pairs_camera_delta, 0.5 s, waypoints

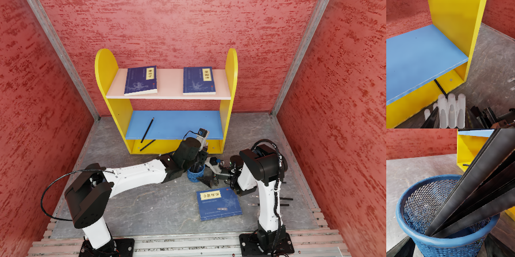R 38 208 887, -95 -5 30, 24 -71 66, 79. L 46 80 810, 48 -27 84, 84 41 -35, 29. Camera 855, 0 -66 -75

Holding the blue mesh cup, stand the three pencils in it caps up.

R: position x=+0 y=+0 z=+0 grip=-5 | L: position x=-5 y=+18 z=+5 rotation rx=+0.4 ry=+0.6 rz=-0.4 grip=-5
